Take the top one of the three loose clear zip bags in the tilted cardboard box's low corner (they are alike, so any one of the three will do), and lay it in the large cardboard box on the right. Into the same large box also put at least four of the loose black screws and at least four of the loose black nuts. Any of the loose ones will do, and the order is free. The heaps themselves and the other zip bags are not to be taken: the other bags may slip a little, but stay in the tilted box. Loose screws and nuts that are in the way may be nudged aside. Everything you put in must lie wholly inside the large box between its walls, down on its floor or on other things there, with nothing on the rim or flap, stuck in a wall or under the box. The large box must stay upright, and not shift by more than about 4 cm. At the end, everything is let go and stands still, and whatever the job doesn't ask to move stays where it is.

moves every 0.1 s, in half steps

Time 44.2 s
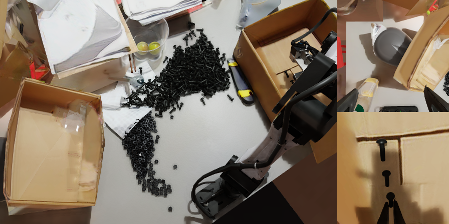C570 R597726347498600505594500533005 L401660270478590537584498554092

hold
hold
hold
hold
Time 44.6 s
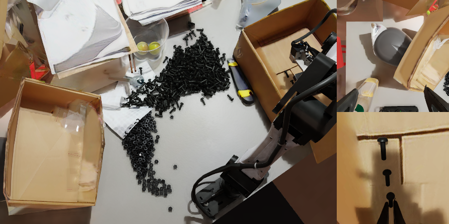C570 R597726347497600505594501534005 L401660270478590537584498554092

R499498502500500500514
R502498501500500500512
R502498501500500500507
hold
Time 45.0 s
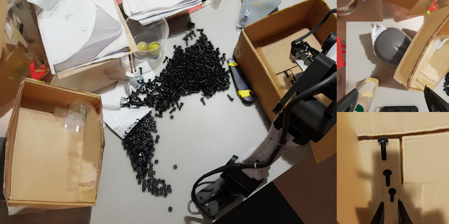C570 R597726347497600505594501534017 L401660270478590537584498554092

hold
hold
R496448502
R492400502503502499500
R483362510509504494500
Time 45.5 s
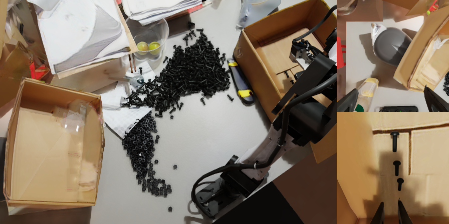C570 R595719344494600501594506534017 L401660270478590537584498554092

R473344518515504489500
R444360514517506490500
R415380514516506491500
R405420507513508495500
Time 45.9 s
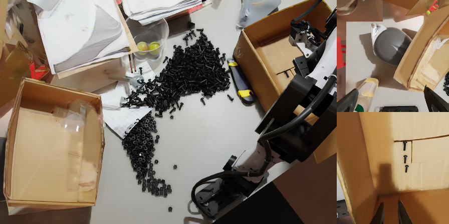C570 R585697345498600507594500534017 L401660270478590537584498554092

R409446508512510496500
R411470499507512500500
R428488491501512503500
R429502490499512504500
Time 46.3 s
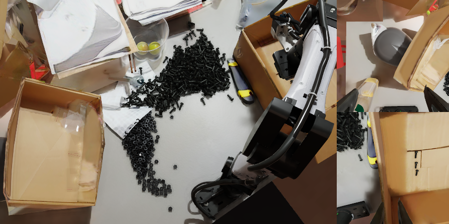C570 R572692345499599512595497532017 L401660270478590537584498554092

R422510490499512504500
R409514488499510504500
R431508494502510501500
R436514494502512501500
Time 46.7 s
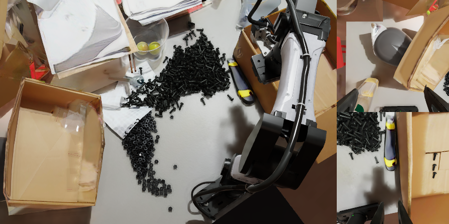C570 R560694343497599511595500531017 L401660270478590537584498554092

R433526495502512501500
R421534491500510500500
R440526492500512500500
R447530492501514498500
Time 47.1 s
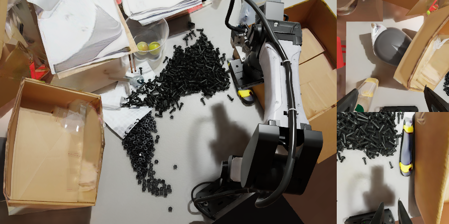C570 R548699342495599511595502530017 L401660270478590537584498554092

R446540494502514497500
R436548490501512496500
R454538490499512497500
R460542491501512496500
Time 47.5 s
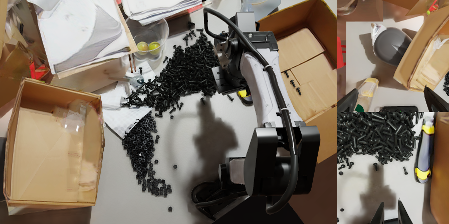C570 R538707342494599511596502528017 L401660270478590537584498554092

R460552494503512495500
R454560490501510496500
R466548489501510496500
R479548492499510494500
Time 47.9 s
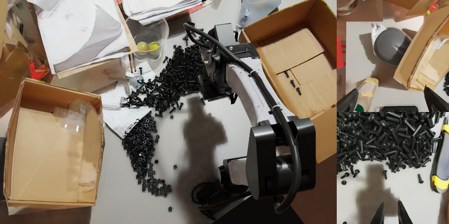C570 R531715341494599513596502526017 L401660270478590537584498554092

R489548495499508494500
R493550493497506493500
R495542494497504493500
R495534494499504494500
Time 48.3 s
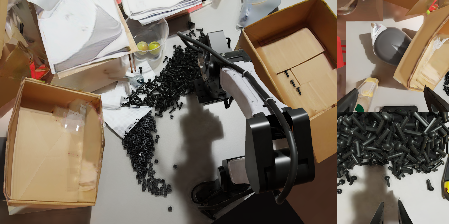C570 R529722341494599513597502525017 L401660270478590537584498554092

R496528495499504494500
R496526495499502494500
R498524496499502494500
R498524496499502494500
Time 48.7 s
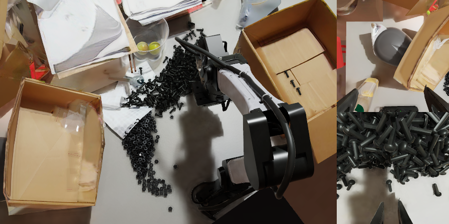C570 R528725341494599512597502524017 L401660270478590537584498554092

R498524496499502494500
R498520496499502494500
R499514494499502494500
R501508496500502493500
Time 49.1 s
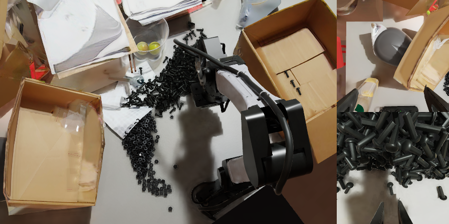C570 R527727340494599512597503524017 L401660270478590537584498554092

R502506497500502493500
R502506497502502494500
R502506497
R501506498
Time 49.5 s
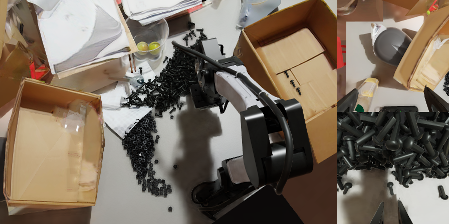C570 R527728340496599512597501523017 L401660270478590537584498554092

R502502501
hold
hold
hold
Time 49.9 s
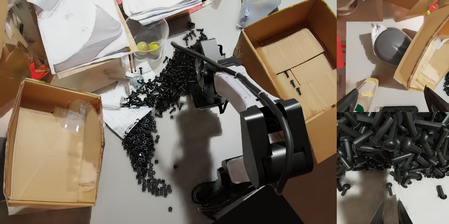C570 R528728340497599513597500523017 L401660270478590537584498554092

hold
R498508499497498501500
R497514501494498501500
R498518499493498500500
R497514501
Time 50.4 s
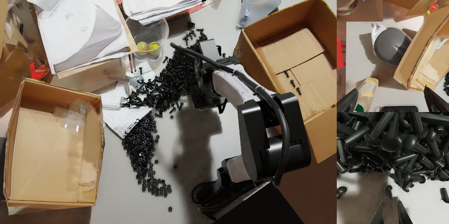C570 R528730340498599510597499523017 L401660270478590537584498554092

R496512502497498501500
R496514502497500501500
R497514501494498501500
R498510499
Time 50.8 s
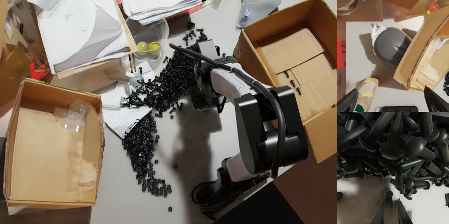C570 R528732340499600508597499523017 L401660270478590537584498554092

R500504500
hold
hold
R499500502499500502495
R499500502499500502495
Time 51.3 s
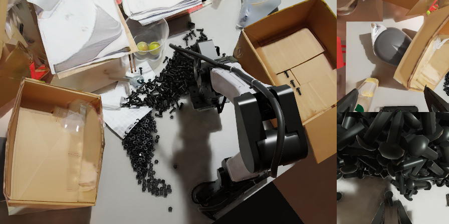C570 R528733340499600508597500523014 L401660270478590537584498554092

R499500502499500502494
R499500502499500502495
R499500502500500500495
R501500503500500500495
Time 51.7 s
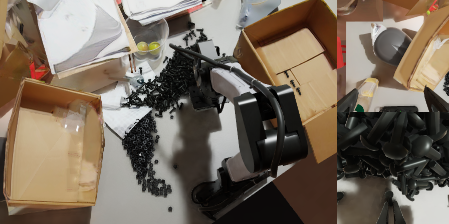C570 R527733340498600508597500523005 L401660270478590537584498554092

R503500502500500500495
hold
hold
R501500503500498500506
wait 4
R498490506504500501500
R498480510510500502500
R505436513509500501500
R511392515509498501500
R527364531512498504500
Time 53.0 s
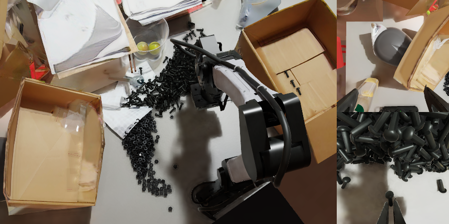C570 R529724339499600506597500523005 L401660270478590537584498554092

R544360542514496505500
R565374543512492504500
R575388540509488504500
R577410536509486504500
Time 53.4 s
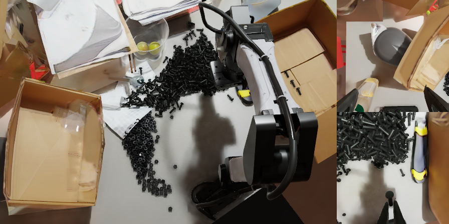C570 R541704345500600509598499521005 L401660270478590537584498554092

R569432534508486503500
R564448527503486502500
R539464517502486504500
R542468520505488503500
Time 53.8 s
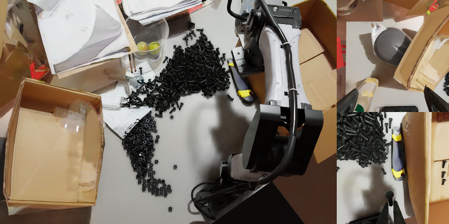C570 R552698350500600509597498525005 L401660270478590537584498554092

R554468520505488503500
R571466525505490503500
R546472518505490503500
R546482518505490503500
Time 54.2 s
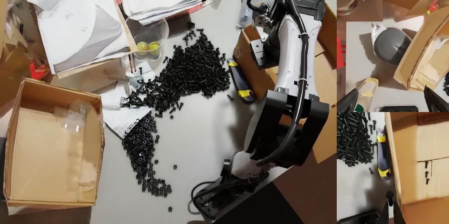C570 R563695353501600509596497527005 L401660270478590537584498554092

R554486520504490505500
R572488526502492504500
R548488519502492504500
R545496516503490502500
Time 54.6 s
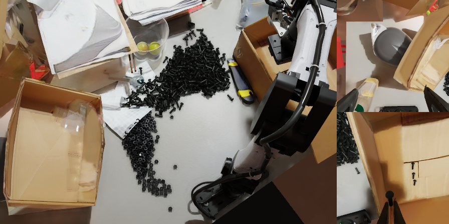C570 R573695356501600508596497528005 L401660270478590537584498554092

R552502519504490505500
R570510522502492504500
R547506516502494504500
R542516517502492504500
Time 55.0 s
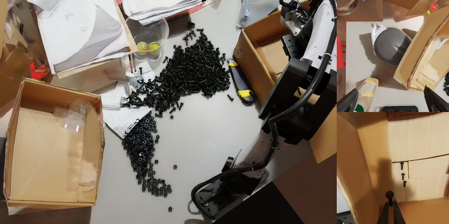C570 R583699358500600505595499530005 L401660270478590537584498554092

R547524523505492503500
R561538525503494502500
R540526516502494504500
R530530516505494503500
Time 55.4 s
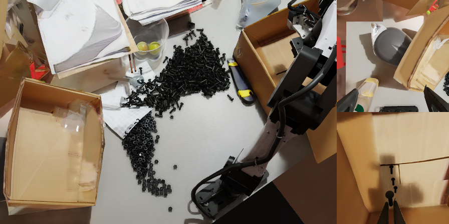C570 R590706361499600503595500532005 L401660270478590537584498554092

R532538520506494502500
R535552517505496503500
R523546506
R510542500
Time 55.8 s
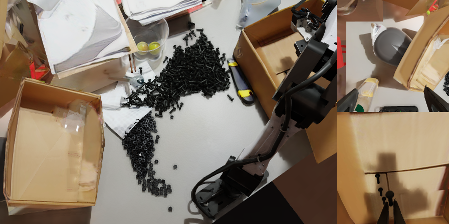C570 R596714364500600505594498533005 L401660270478590537584498554092

R502538497
R499540494
R497538493500500507500
R497530493500500507500
